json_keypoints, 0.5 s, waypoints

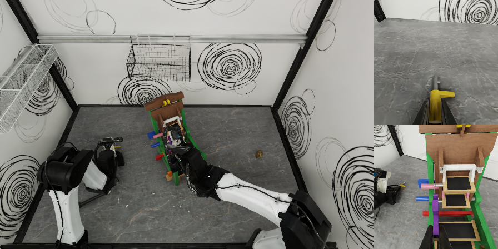R 319 -14 222, 81 43 -40, 47 -88 0, 5. L 440 284 19, 91 16 -39, 17 -99 0, 18. Camera -125 -53 897, 64 -1 -77, -1 -100 1
{"right": {"points": [222.1, -65.6, 270.9, 313.0, -2.7, 222.5, 324.9, -25.0, 222.4]}, "left": {"points": [330.6, 265.1, 64.8, 442.9, 265.5, 18.5, 436.4, 302.8, 18.6]}}

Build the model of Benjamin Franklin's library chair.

{"right": {"points": [222.5, -65.3, 271.5, 314.3, -4.5, 222.9, 323.8, -22.2, 222.9]}, "left": {"points": [320.6, 265.6, 92.7, 431.2, 267.9, 45.2, 429.0, 287.8, 45.2]}}
